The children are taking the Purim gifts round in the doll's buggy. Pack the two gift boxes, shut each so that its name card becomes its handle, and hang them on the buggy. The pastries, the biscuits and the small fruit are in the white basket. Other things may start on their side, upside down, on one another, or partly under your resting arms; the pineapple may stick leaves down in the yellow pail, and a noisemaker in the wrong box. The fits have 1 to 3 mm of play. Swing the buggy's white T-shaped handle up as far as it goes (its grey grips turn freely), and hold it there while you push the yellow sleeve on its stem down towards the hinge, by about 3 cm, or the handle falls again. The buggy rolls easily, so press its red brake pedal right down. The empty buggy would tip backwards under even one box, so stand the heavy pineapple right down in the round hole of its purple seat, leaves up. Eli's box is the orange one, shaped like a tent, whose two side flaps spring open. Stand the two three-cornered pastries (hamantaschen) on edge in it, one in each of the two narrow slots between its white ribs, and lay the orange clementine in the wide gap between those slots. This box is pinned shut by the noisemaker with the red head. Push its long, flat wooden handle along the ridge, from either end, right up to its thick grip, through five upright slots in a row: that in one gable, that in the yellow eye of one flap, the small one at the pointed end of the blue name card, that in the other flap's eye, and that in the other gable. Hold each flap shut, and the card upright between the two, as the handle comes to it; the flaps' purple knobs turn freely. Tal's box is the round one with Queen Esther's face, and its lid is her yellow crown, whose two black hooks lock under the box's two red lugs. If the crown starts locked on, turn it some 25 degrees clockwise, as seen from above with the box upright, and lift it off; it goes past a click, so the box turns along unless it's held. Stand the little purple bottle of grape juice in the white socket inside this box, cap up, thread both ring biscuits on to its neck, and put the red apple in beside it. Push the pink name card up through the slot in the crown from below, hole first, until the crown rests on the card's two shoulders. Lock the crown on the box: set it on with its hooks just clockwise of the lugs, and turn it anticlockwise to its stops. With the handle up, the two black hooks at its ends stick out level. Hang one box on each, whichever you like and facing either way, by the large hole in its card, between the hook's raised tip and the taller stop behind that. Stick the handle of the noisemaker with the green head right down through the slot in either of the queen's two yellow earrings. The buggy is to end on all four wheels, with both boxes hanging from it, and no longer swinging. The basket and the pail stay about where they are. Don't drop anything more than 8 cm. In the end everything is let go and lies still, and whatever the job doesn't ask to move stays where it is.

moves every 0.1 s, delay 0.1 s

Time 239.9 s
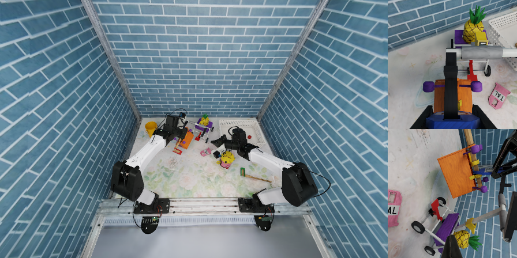C550 R531678369420543542468410530000 L486667384532564570591499458048

hold
hold
hold
hold
hold
hold
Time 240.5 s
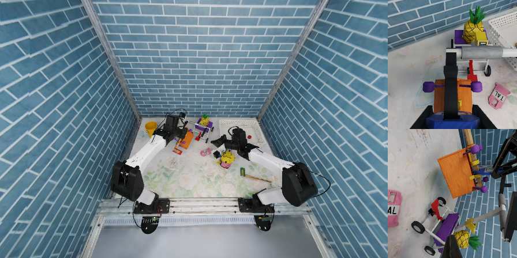C550 R531678369420543542468410530000 L486667384532564570591499458048

hold
hold
hold
hold
hold
hold
